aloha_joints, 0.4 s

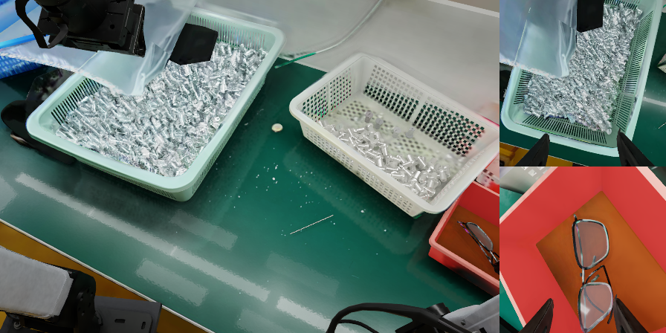R joints -67 95 53 -62 -26 -88, 152 -396 51, 33 37 -87, 36 -90 -24, 55. L joints -7 80 91 -75 0 -1, 310 196 275, 45 -5 -89, -9 -100 1, 62. Camera -105 -29 611, 57 6 -82, 10 -99 0
[-0.118, 1.399, 1.597, -1.304, -0.002, -0.025, 0.67, -1.168, 1.658, 0.933, -1.087, -0.460, -1.542, 0.60]

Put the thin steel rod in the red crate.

[-0.118, 1.399, 1.597, -1.304, -0.002, -0.025, 0.67, -1.163, 1.570, 1.110, -1.346, -0.461, -1.528, 0.58]
